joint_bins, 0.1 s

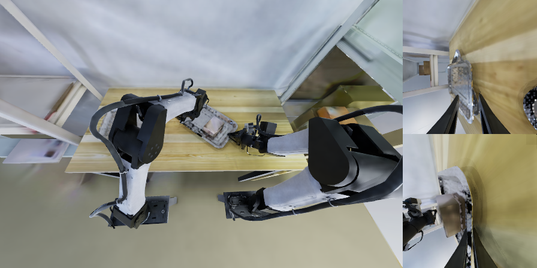R joints -14 103 29 19 -48 44, 333 -184 16, 56 63 -54, -36 -40 -84, 7. L joints -29 130 98 -56 -59 -11, 451 140 90, 44 73 -51, -4 -56 -83, 31. Camera 56 3 567, 47 -5 -88, -5 -100 3

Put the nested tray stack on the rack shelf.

128 128 128 128 128 128 0 129 129 127 128 128 128 83
